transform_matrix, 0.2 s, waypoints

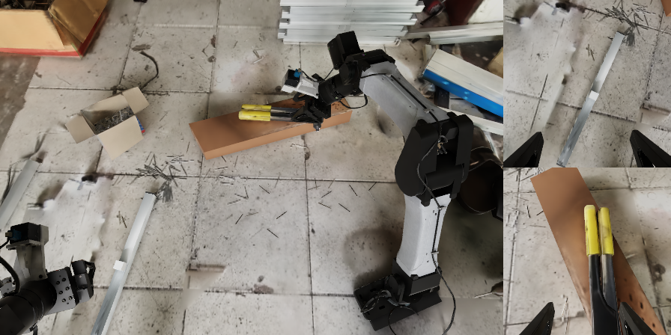R 500 -242 131, 32 55 -77, 89 -45 4, 63. L 252 341 216, 47 -9 -88, -12 -99 4, 82. Camera 70 47 814, 41 -15 -90, -35 -94 0
right matrix: 0.327 0.891 0.316 0.500 0.698 -0.453 0.555 -0.242 0.637 0.039 -0.770 0.131; gripper: 0.063
left matrix: 0.872 -0.120 0.474 0.252 -0.084 -0.992 -0.095 0.341 0.482 0.043 -0.875 0.216; gripper: 0.082

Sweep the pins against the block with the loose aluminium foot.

right matrix: 0.565 0.713 0.416 0.440 0.576 -0.701 0.419 -0.290 0.591 0.003 -0.807 0.186; gripper: 0.064
left matrix: 0.750 -0.318 0.580 0.264 -0.237 -0.948 -0.214 0.332 0.617 0.023 -0.786 0.173; gripper: 0.076
